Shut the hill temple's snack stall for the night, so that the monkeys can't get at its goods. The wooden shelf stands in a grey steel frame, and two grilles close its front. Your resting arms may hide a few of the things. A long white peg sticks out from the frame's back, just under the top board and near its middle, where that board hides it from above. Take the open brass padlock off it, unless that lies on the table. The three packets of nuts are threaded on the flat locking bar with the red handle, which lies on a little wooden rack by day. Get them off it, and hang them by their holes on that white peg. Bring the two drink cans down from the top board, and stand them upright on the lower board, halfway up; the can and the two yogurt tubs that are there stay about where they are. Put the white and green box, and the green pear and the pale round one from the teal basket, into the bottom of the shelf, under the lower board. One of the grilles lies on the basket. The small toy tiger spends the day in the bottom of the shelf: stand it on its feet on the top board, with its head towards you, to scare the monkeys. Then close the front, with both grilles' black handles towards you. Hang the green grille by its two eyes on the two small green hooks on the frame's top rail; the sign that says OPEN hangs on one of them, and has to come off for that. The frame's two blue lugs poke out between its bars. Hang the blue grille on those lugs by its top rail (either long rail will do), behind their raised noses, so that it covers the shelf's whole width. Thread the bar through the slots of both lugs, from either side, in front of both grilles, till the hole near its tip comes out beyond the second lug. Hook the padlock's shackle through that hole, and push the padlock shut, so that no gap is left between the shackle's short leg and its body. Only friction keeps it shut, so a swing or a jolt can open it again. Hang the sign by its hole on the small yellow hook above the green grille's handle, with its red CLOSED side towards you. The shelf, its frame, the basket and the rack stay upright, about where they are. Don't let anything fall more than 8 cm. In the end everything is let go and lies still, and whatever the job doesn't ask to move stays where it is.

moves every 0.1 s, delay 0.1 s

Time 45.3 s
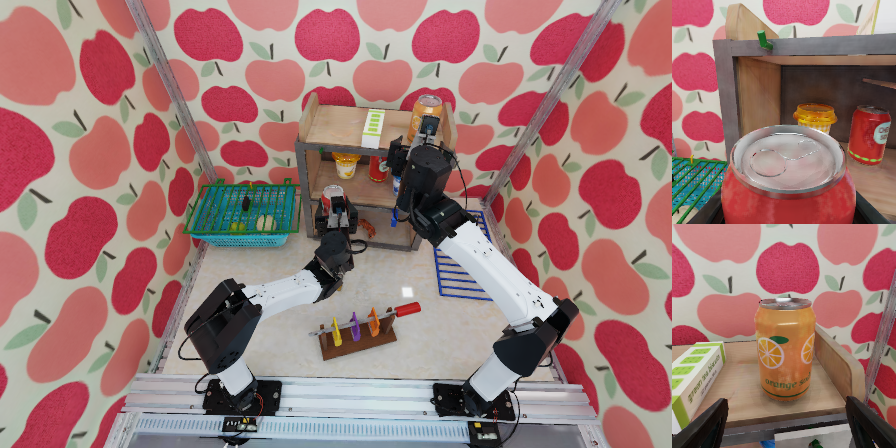C551 R550598389525495597597499475088 L500638381488484598599501513066

hold
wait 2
L500499515500502500490
L499498530501503500490
L501497532501504499490
L499501542
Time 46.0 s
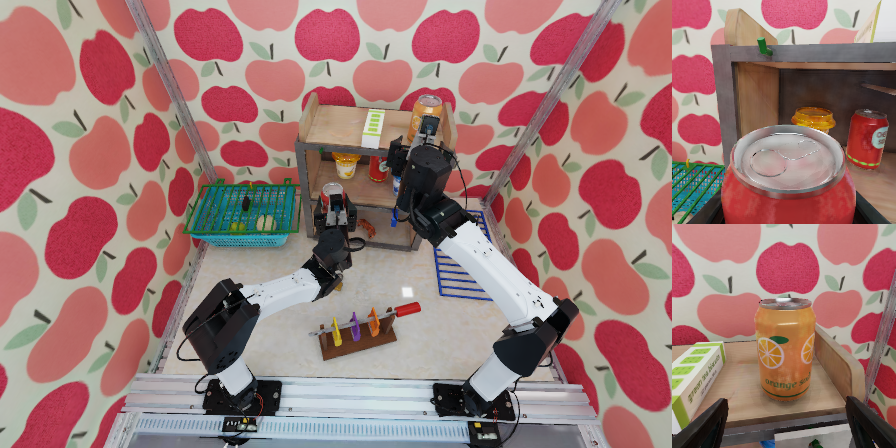C551 R550598389525495597597499475088 L500636383489483598599500511066

L502510546498502501490
L506514540497502502490
L504517542497502502490
L501515544497501502490
L500512546
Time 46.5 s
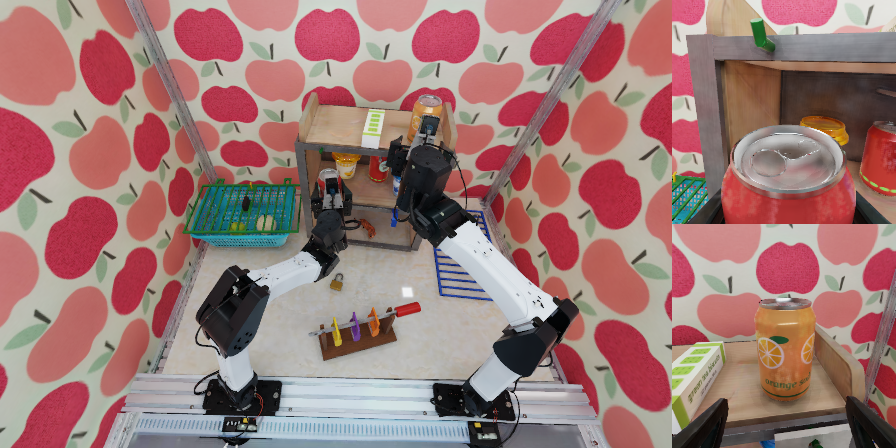C551 R550598389525495597597499475088 L498637397490482598599500511066

L498512545
L498514540
L501514535
L501513529
L501514525
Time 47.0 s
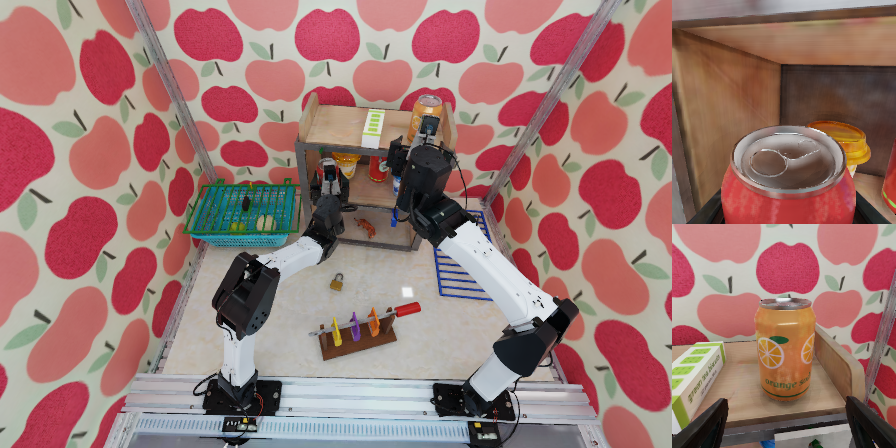C551 R550598389525495597597499475088 L496639410489483598599501511066

L500515522498500501490
L499515520
L499515518498498501490
L499514518
L499511516
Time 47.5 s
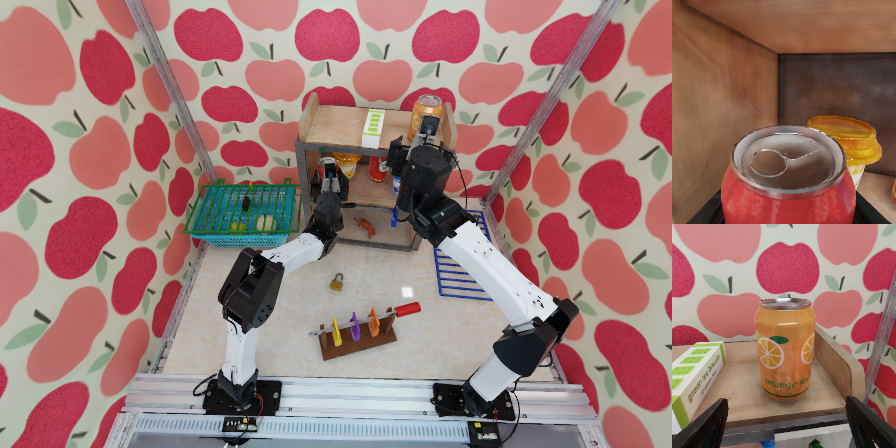C551 R550598389525495597597499475088 L496642415490484598599502510066

L498512514
L498513513500498500490
L499512512
L499510512
L498506510
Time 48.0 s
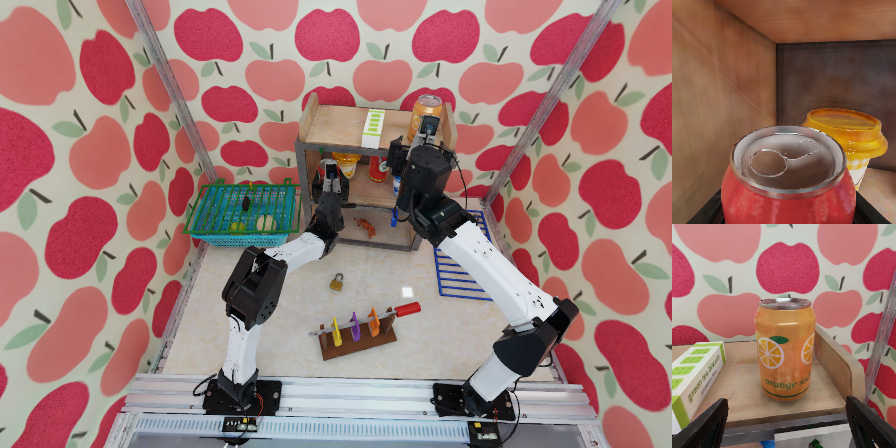C551 R550598389525495597597499475088 L497645416490485598599503511066

L497502509502498498490
L497501509502498498490
L497501509502498498490
L497501509502498498490
L497500509502498498490
L497500509502498498490
L497501507
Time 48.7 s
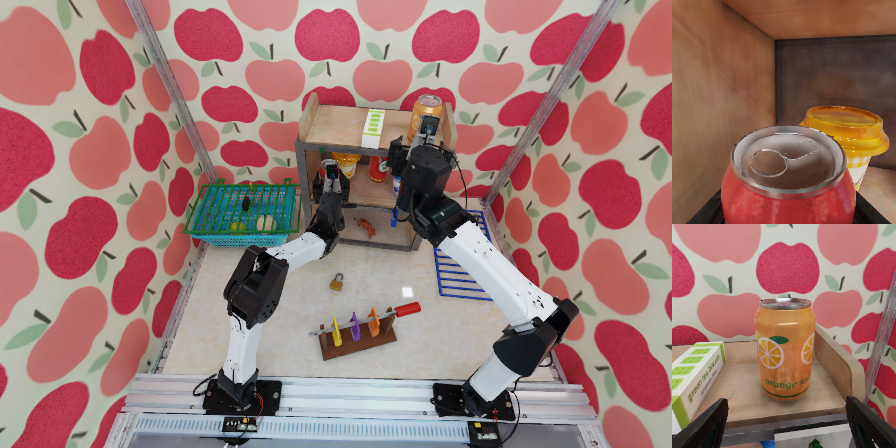C551 R550598389525495597597499475088 L497646417490485598599503511066

L497502506
L497502506
L497502505
L497502505
L497502506
L497502506
L497502506
L497502506
L497503506
L497503504
L498502502
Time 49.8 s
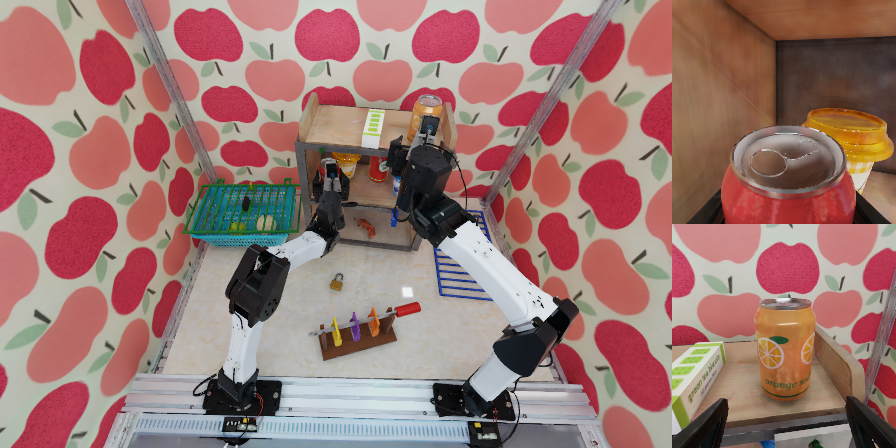C551 R550598389525495597597499475088 L497646418489485598599502511066

hold
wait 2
R502497512500499500500 L498509500500499500490
R504494524500498500500 L498517500498500501490
R507495536 L499524500496500503490
R505508545497499498500 L499531501493499504490
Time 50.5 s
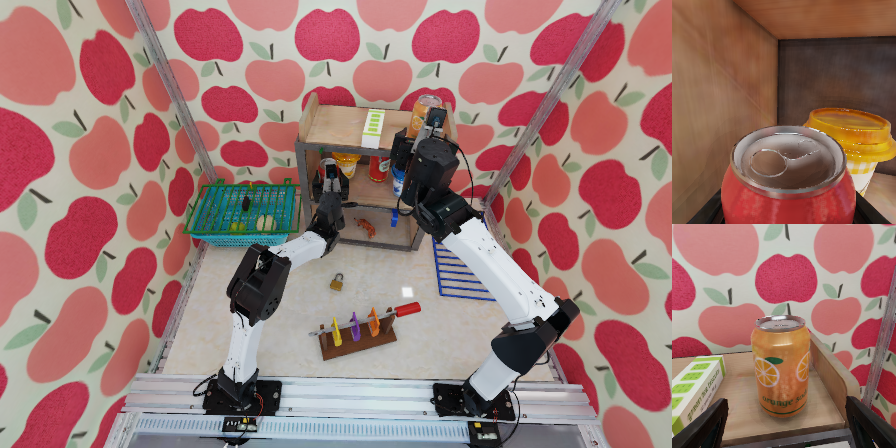C551 R553590392526491596597503475088 L496647419488484598599501512066

R500519545494498496500 L499536501491499505490
R497522542493498496500 L499540502490499506490
R497521536494498497500 L499540502489499506514
R498520532496499498500 L499539501490499506513
R498520524496500499500 L501533488491498506512
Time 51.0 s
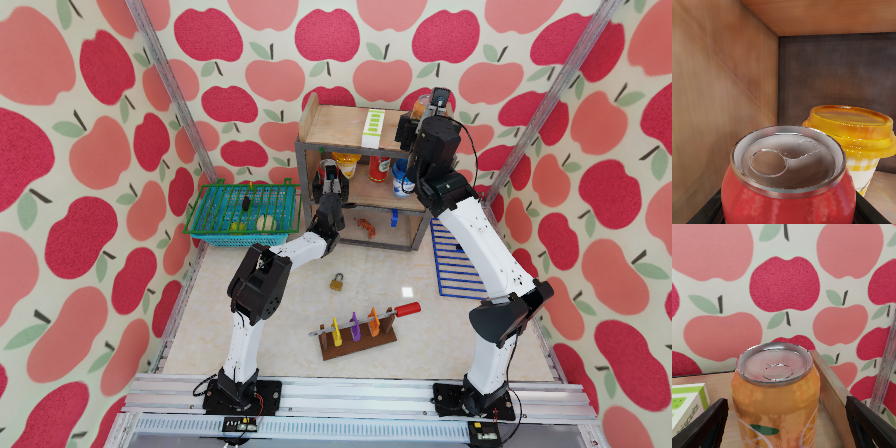C551 R556590404526492596597501474088 L496647419488483598599501512073

R496520518496500499500 L503528475491497507500
R495519513496499499500 L503528475490497508500
R496517511497499499500 L505517466491498507500
R496516510 L506512459492499507500
R497516510 L506515453492499507500
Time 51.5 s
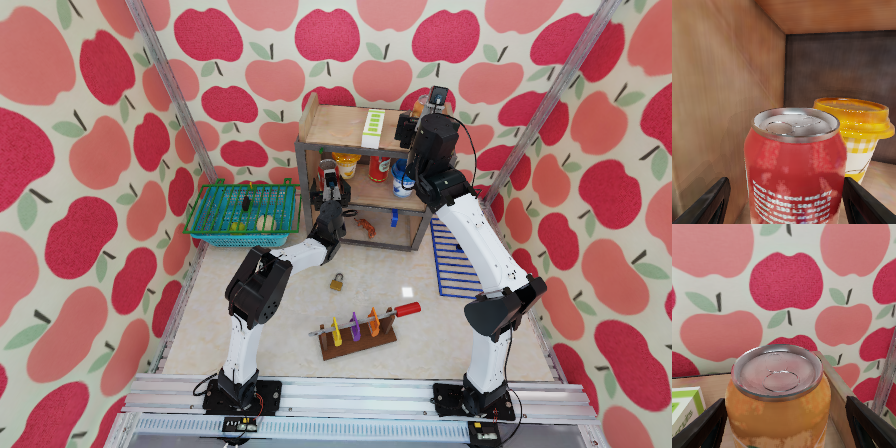C551 R556591407525492597597500475088 L496649412486484598599500515078

R497517510497500500500 L504516453492499507500
R497516510 L503521456491499508500
R497517510497500500500 L503524457489500509500
R497516510 L501530462486503510500
R497517510497500500500 L499534466483506511500
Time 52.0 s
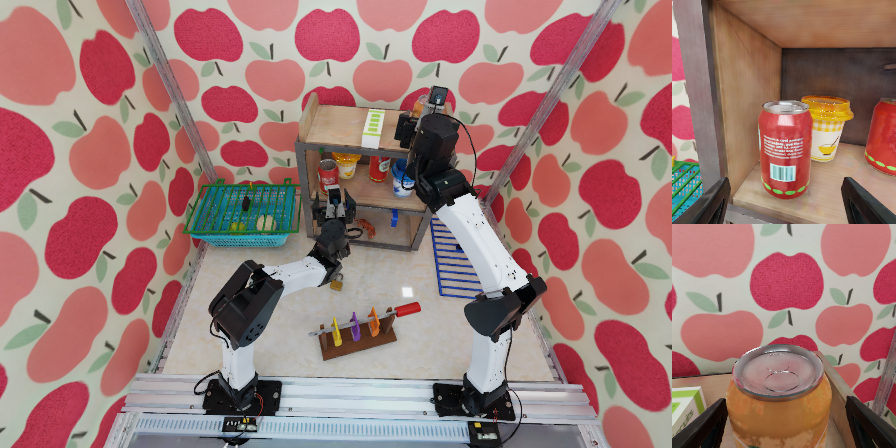C551 R556591407525492597597500475088 L499647393489484598599500512078

R497517510497500499500 L488539472479507512500
R497516510497500499500 L481544475476509513500
R497516510497500499500 L476549473473512513500
R497517510497500499500 L473552469470514513500
R497516510497500499500 L479553474472512512500
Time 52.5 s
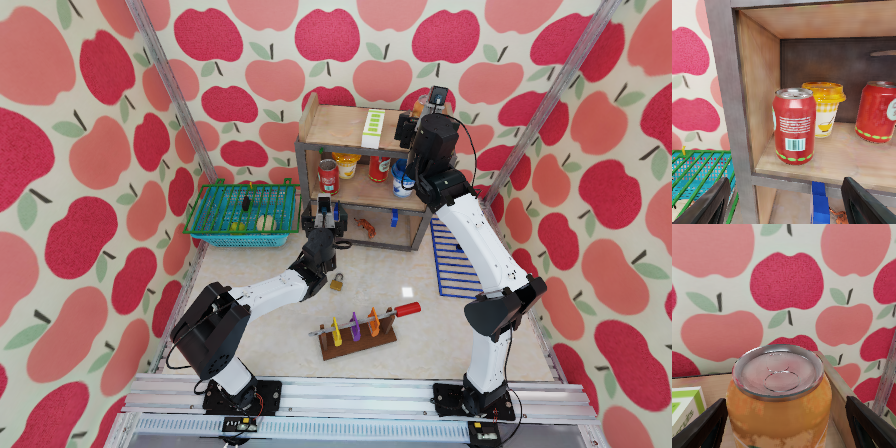C551 R556591407525492597597500475088 L493647384497495600600504503078

R497516510497500499500 L481554471472512511500
R497516510497500499500 L480559468471512511500
R497516510497500499500 L476562465470512511500
R497517510497500499500 L472555462471511509500
R497516510497500500500 L473552460471512508500
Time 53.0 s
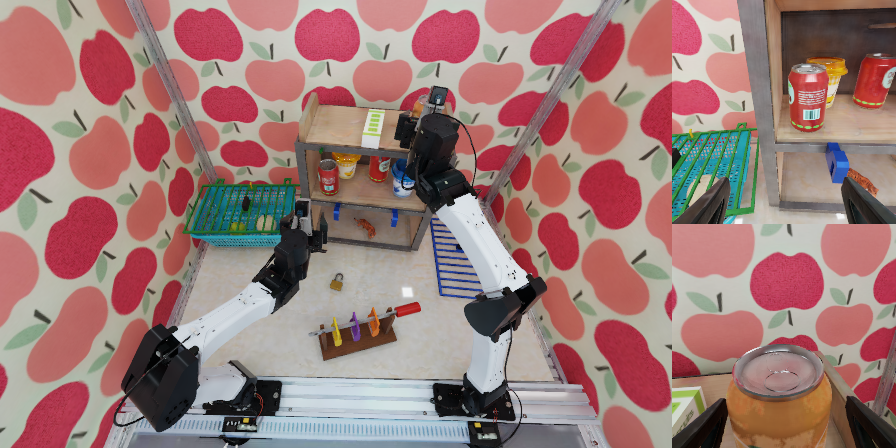C551 R556591407525492597597500475088 L481648373510512599599505489078

R497515509 L476555462472511508500
R498514508 L477549463474511507500
R498512507 L479546464476511507500
R498511506 L484544469478509506500
R498511506 L488538472481508506500
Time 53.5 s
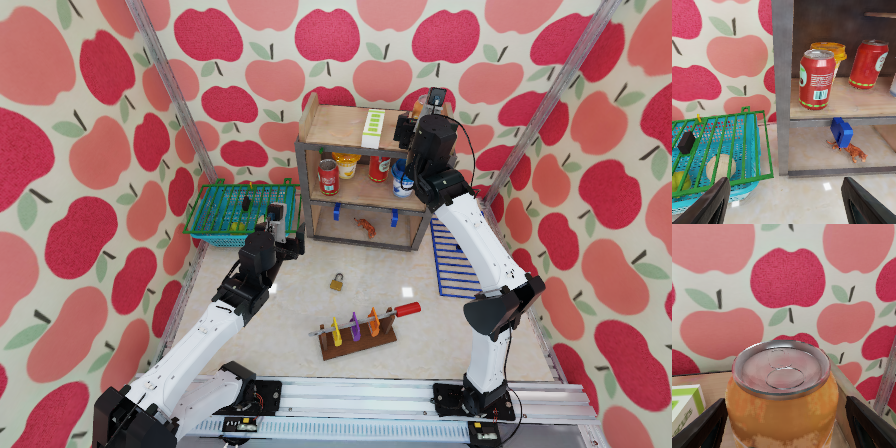C551 R556593407525493597597500475088 L471646364518521596598503480078

R498511506 L492536476482508505500
R498511506 L491531479484506505500
R498511506 L492526481486505505500
R498511506 L494522484488504504500
R498510506 L494524487489503504500
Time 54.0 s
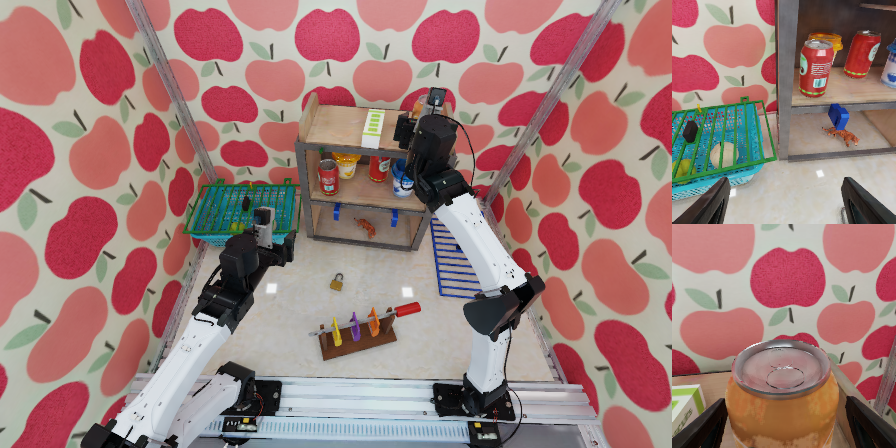C551 R555593408525493597597500475088 L466645359524526594597501475078

R499509505 L493525490490502504500
R500506503 L493524491490502504500
R500503501 L494523491490501503500
L494522491491501503500
L496522491491501503500
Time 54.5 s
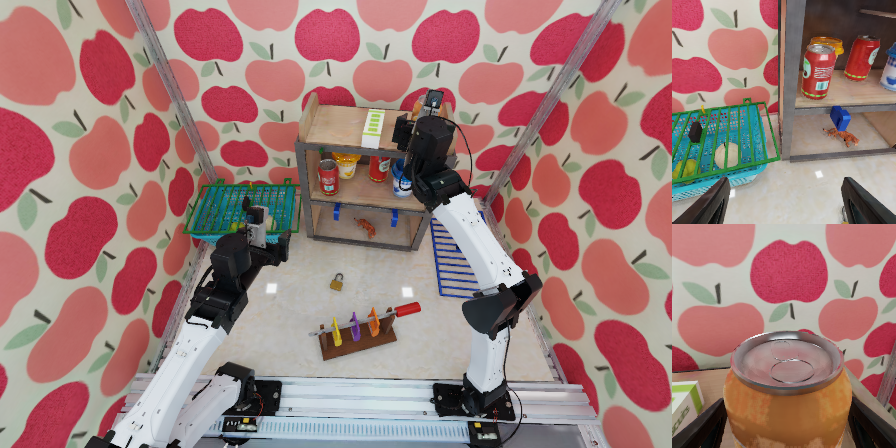C551 R555595409525494597597500475088 L463643358524525594597500475078

L497524492490501503500
R500502500 L499526492490502504500
L499528493489501504500
L499529493489501504500
L499529493489501504500
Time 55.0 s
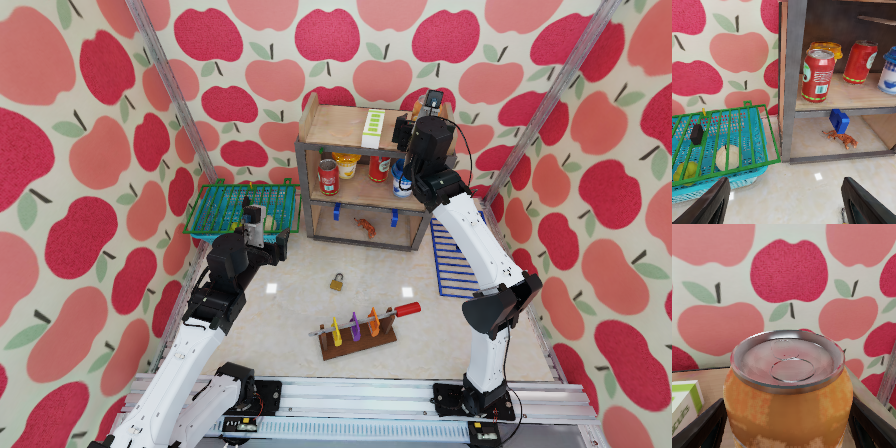C551 R555595409525495597597500475088 L463642358524524594597500475078

L499528493489501504500
L499528493489501504500
L499528493490501504500
L499529493490501504500
L499529493490501504500
L499529493489501504500
L498529493489501504500
L498529493490501504500
L498529493490501504500
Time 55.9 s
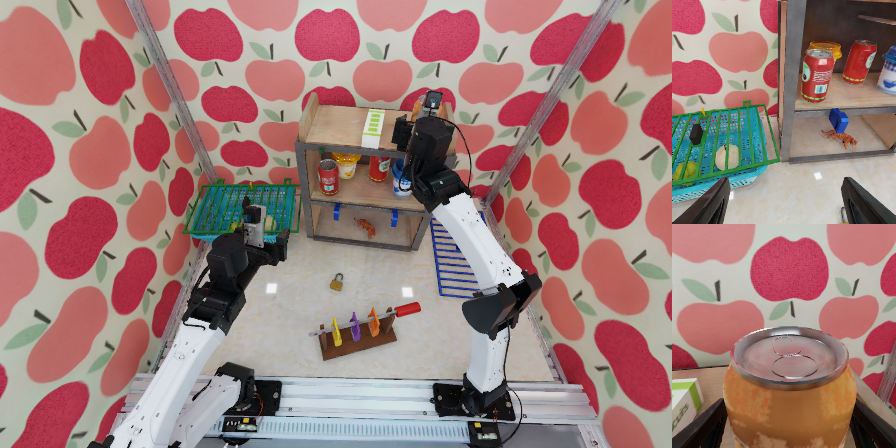C551 R555596409525495597597499475088 L463642358525524594597500475078

L499529493490501504500
L499529493490501504500
L499529493490501504500
L499529493490501504500
L499529493490501504500
L499529493490501504500
L499528494490500504500
L499527495491500503500
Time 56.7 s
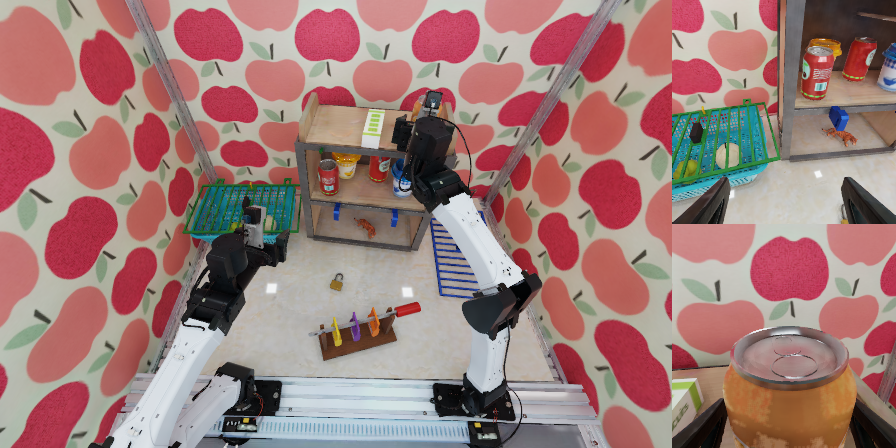C551 R555596409525495597597499475088 L463643357525527593597501474078

L499522496492500502500
L499518497494500502500
L499515497495500502500
L500514498495500501500
L500514498495500501500
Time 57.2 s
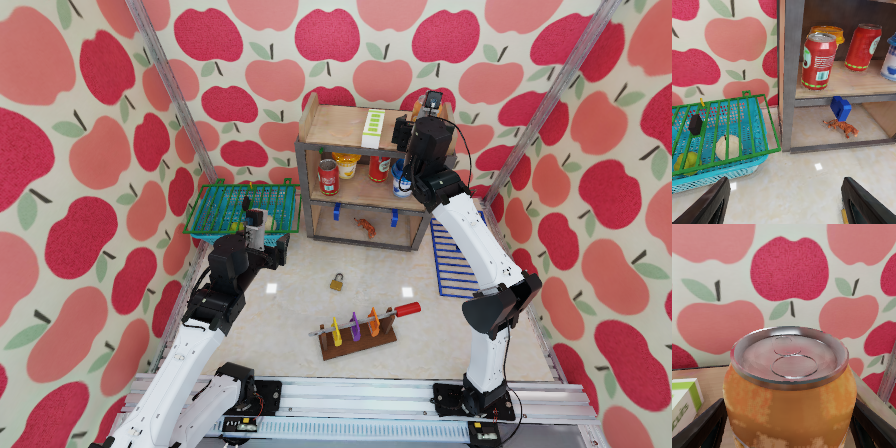C551 R555596409525495597597499475088 L463645356525530592597501474078

L500513498495500501500
L500513498496500501500
L500513498496500501500
L500512498496500501500
R501497499501500500460 L500512498496500501500
R501494498502500500460 L500513498496500501500
R499485492502501501460 L500513498496500501500
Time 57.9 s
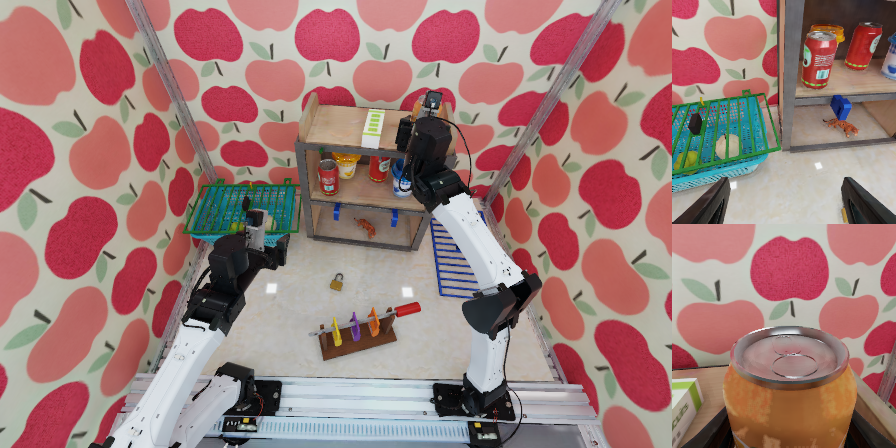C551 R555596409525495597597499475068 L463646356525530592597501474078

R497476486502501501460 L500513498496500501500
R498466482504501502460 L500512498496500501500
R500457481508501504460 L500512498496500501500
R499456482510501505490 L500511498496500501500
R501459482511501505490 L500510499497500501500
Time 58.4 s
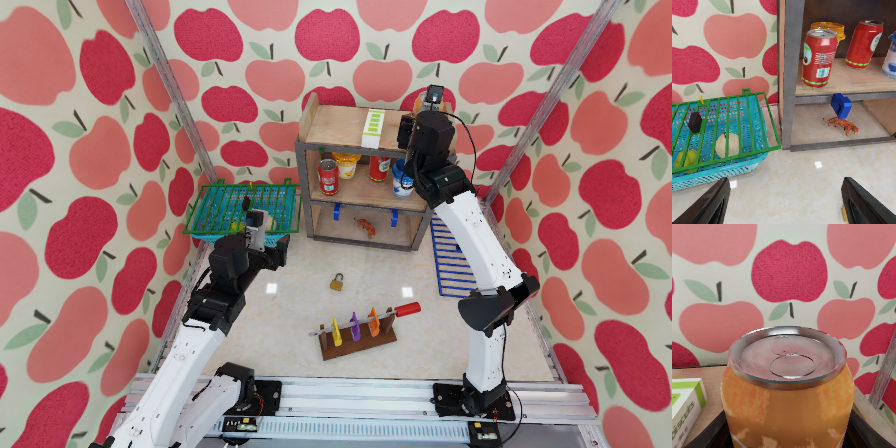C551 R555592406525497597597498475067 L463646356525531592596501474078

R502466482510501505490 L500510499497500501500
R502472482509501504490 L500510499497500501500
R502471476509502505490 L500509499497500501500
R503466470511502505490 L500509499497500501500
R505458458513502507490 L500508499
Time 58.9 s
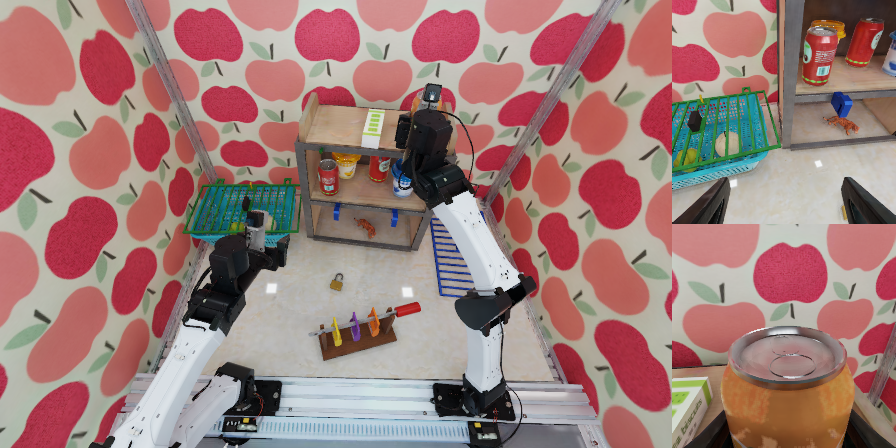C551 R553593405525499597597496474067 L463647356525531592596501474078

R509451448514503508490 L500507499
R512446454516503509490 L500507499
R511446450516503509490 L500506499
R508453447515503509490 L500504500
R506462454512503507490 L499502500
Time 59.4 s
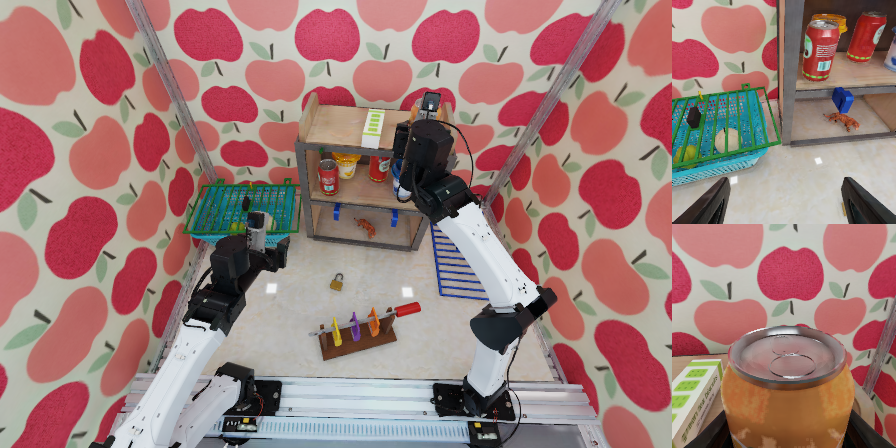C551 R551591394526499597597496474067 L462648356524533591596501474078

R501462452512501509490
R502461451513501510490
R499470452512500510490
R496474455513497511490
R492483467514495512490
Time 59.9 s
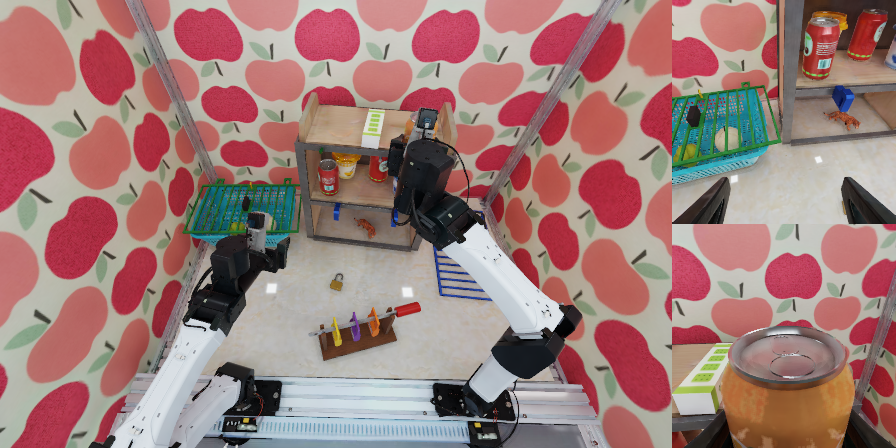C551 R545591379523497597597497477067 L462649355524534591596501474078

R488492478514493512490
R485499486513493512490
R484502490512492512490
R485497491513492512490
R486494490513491513490
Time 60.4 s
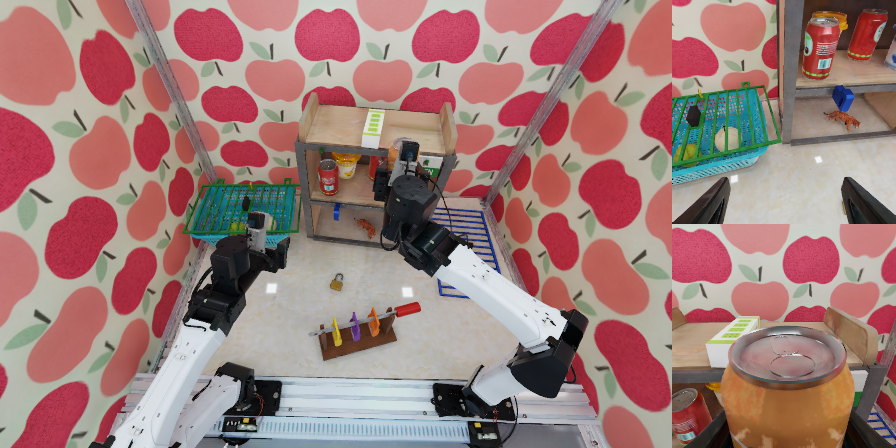C551 R536607376515497599599497485067 L462649355524534591596501474078

R486490490513491513490
R485490490513491513490
R489482490513493514490
R488485491513493513490
R486489492512493513490
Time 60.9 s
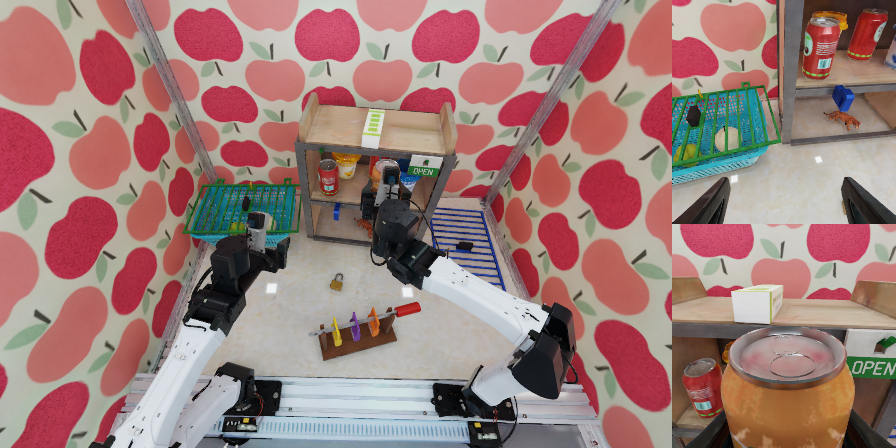C551 R529619376506496600600498494067 L462649355524534591596501474078

R482499494511492512490
R484495494510493511490
R482498497509493510490
R481502499508493509490
R480507499507493508490
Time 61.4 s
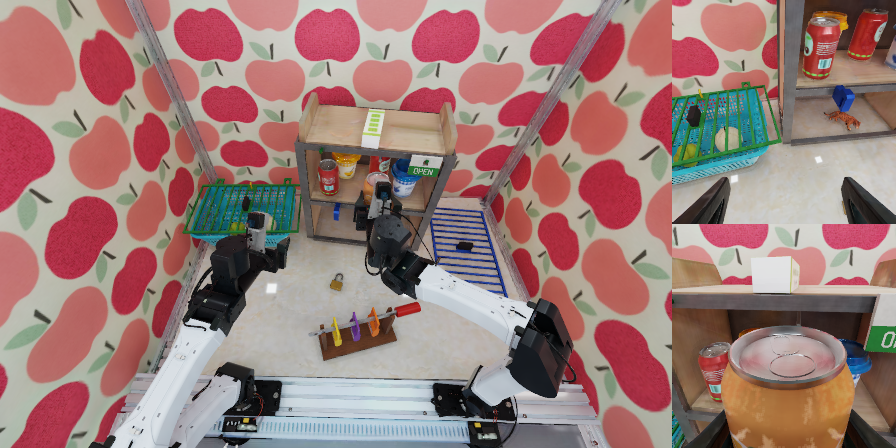C551 R525628376500495600600499500067 L462649355524534591596501474078

R481506499507494507490
R483500499506495507490
R487493499506496507490
R490487499507497508490
R492486499507498508490
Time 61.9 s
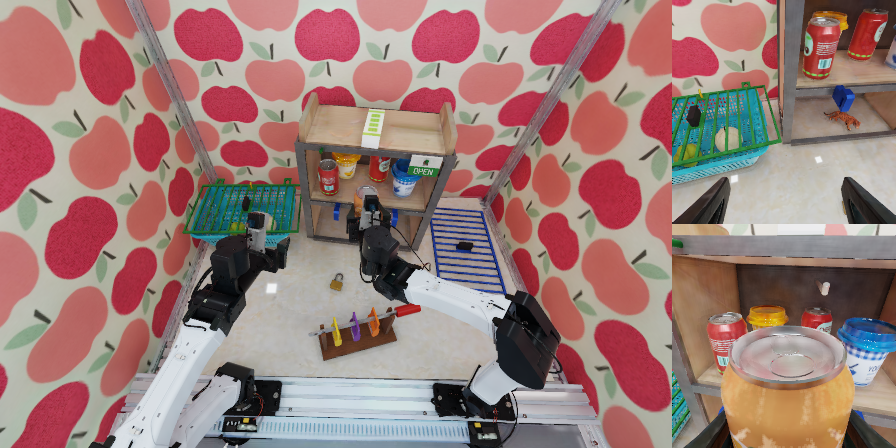C551 R520640377495499600600495505067 L462649355524534591596501474078

R492487500506498507490
R492487500506498507490
R493487499506498507490
R493487499506498507490
R493487500506498507490
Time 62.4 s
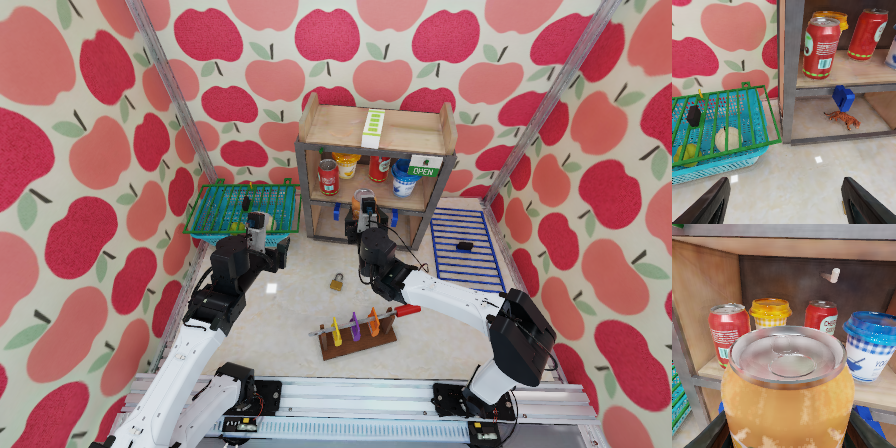C551 R519644377494501600600493506067 L462649355524534591596501474078

R493484500506499507490
R494481499507499508490
R495478499507499508490
R496477499507499509490
R496477498507499509490
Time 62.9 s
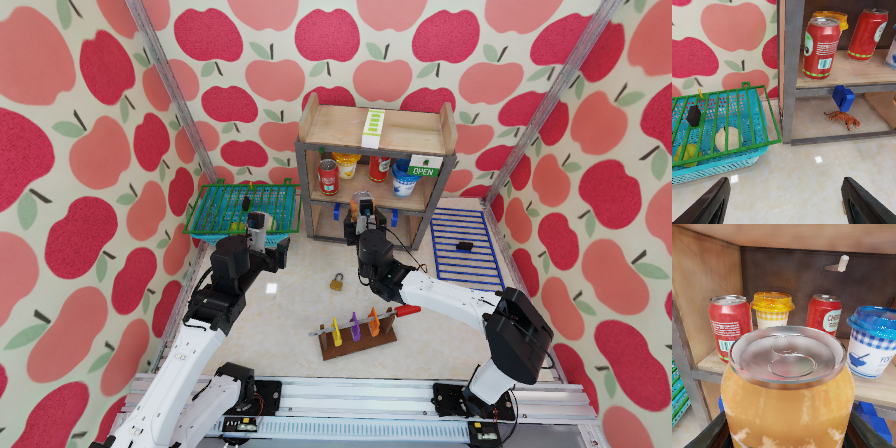C551 R518646377494502600599492507067 L462649355524534591596501474078

R496477498507499509490
R496477498507499508490
R496477498507499508490
R496477498507499508490
R496477498507499508490
R496477498507499508490
R496478499507499508490
R497480499506499507490
R498483500505500506490
R499486500504500504490
R499487500504500504490
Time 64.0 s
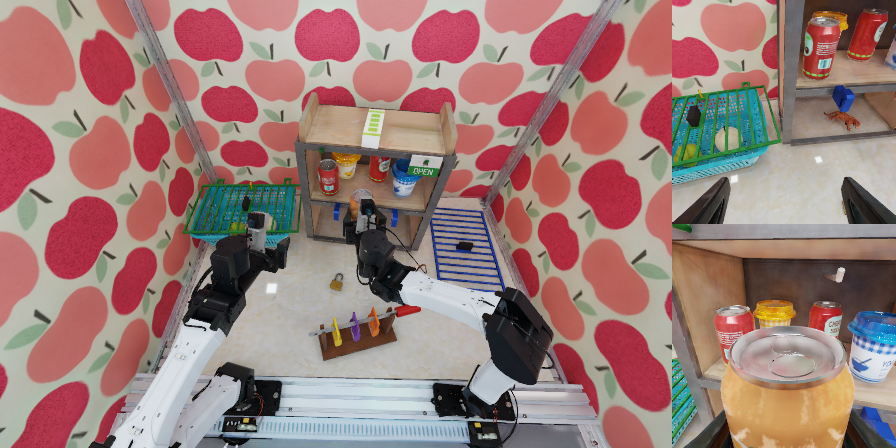C551 R518644377493499600600496507067 L462649356524534591596501474078

R499487500503500504490
R499488500503500504490
R499488500503500503490
R499488500503500503490
R499488500503500503490
R499488500503500503490
R499488500503500503490
R499489500503500503490
R499490501502500503490
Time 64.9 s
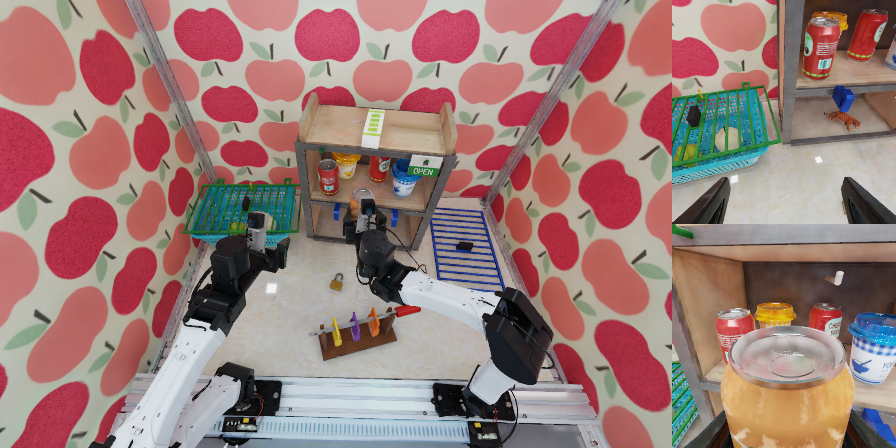C551 R517642377493497600600497507067 L462649356524534591596501474078

R499492501
R499493501
R500495501
R500496501
R500496500
R500496500
R500496501
R500496501
R500496500
R500496501
R500496501
R500496501
R500496501
R500496501
R500496500
